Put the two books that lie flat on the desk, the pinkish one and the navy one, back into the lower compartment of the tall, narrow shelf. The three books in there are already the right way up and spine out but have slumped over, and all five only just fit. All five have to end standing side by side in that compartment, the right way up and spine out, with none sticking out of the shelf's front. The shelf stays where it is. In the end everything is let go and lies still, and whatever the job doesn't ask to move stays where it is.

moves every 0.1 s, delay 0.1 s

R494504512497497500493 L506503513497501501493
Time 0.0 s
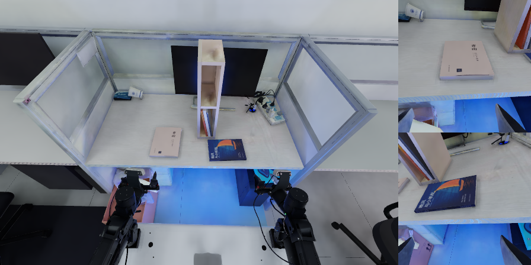C550 R575683343474531591594529517088 L444682344511530595599489492088

R487507525494494500493 L512507526493503503493
R484503533495493500489 L516501535495504503489
R485494537498493499492 L517493538499504502492
R486493538499493500489 L517494538498504502489
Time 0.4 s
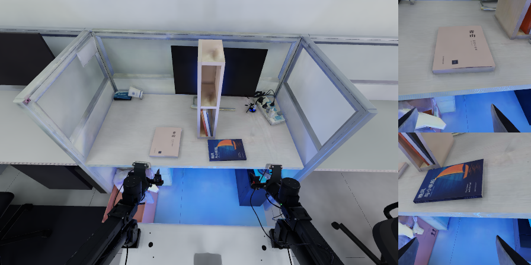C550 R570690350467544584593531520077 L448688352512543589599492491077

R484497537498492500492 L517498538496504502492
R482500535496492500489 L517500537496504502489
R482501535496492500492 L518502535495505503492
R483503534495492500489 L518503535494505503489
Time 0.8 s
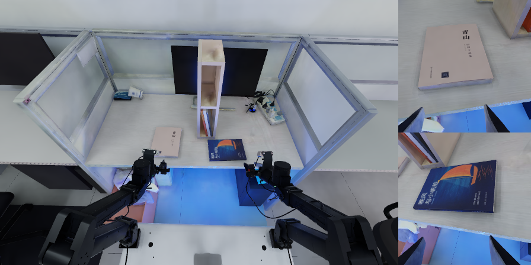C550 R565691363460550577591533526064 L453690365514551585599494487063

R483504533494491500492 L518504535493505503492
R482505532493491500489 L517508533492505503489
R482507530492491500492 L517509531491505503492
R482508529492491500489 L517509531491505504489
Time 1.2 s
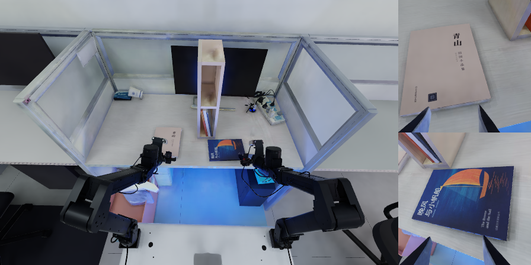C550 R559694376453557568588535531050 L459692379516559579598496483050

R483508529492491500492 L517509531491505504492
R483509529492491500489 L517510531491505504489
R482509529491491500492 L517510530491505503492
R482508528491491501489 L517510530491505503489
